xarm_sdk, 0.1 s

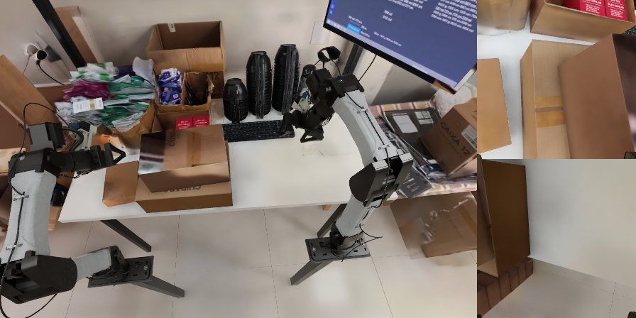R 314 -245 265, 9 46 -89, 0 -89 -46, 92. L 292 348 272, 55 -37 -75, -8 -92 39, 92. Camera -179 -32 907, 55 -3 -83, -10 -99 -3
right.set_servo_cartesian([314.5, -245.3, 265.4, -152.6, -4.4, -2.5])
right.set_gripper_position(850)
left.set_servo_cartesian([292.0, 348.0, 271.8, 152.1, -32.3, 10.7])
left.set_gripper_position(850)

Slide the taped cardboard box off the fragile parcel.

right.set_servo_cartesian([323.8, -195.5, 272.4, -144.1, 0.6, -2.8])
left.set_servo_cartesian([288.8, 323.0, 273.6, 142.7, -32.7, 13.4])
